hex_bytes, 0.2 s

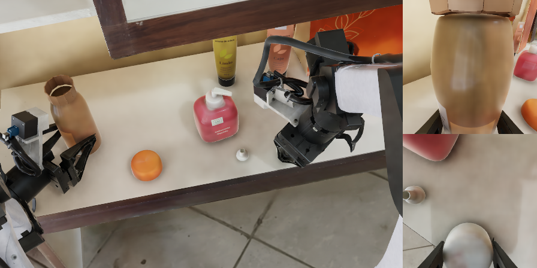R 100 740 475, -28 93 24, 67 1 74, 51. L -263 707 495, 58 8 81, 82 -5 -58, 58. Camera 759, -6 82 56, 100 7 0

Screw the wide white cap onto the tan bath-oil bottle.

800800800800800800E227F68007FF8007FF7F1CD6
